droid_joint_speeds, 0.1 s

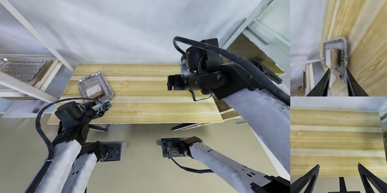R joints 14 69 71 -59 10 12, 297 -184 238, 56 -3 -83, -2 -100 3, 91. L joints 18 47 13 -2 14 82, 270 272 94, 82 0 -57, -54 -33 -78, 33. Camera 56 3 567, 47 -5 -88, -5 -100 3

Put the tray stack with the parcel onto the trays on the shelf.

[-0.02, -0.01, -0.01, 0.01, -0.01, -0.01, 0.00, -0.04, -0.04, -0.04, 0.08, 0.01, 0.01, 0.63]
